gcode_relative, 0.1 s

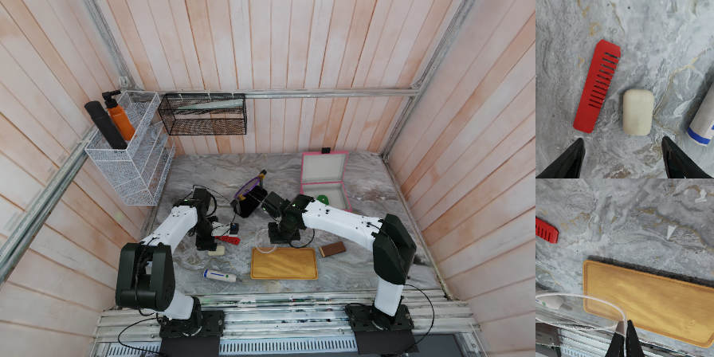R 234 18 110, 4 22 -97, 11 -97 -21, 3. L 260 257 74, 4 -14 -99, -100 -5 -3, 69. Camera -115 59 895, 63 -1 -78, -3 -100 -1

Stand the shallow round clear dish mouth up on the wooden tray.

T1 G91 G1 X-3.6 Y1.6 Z-6.5 A-1.9 B3.4 C-1.3 S0.0
T2 G91 G1 X-0.5 Y-0.3 Z-0.1 A0.1 B0.2 C0.1 S68.1
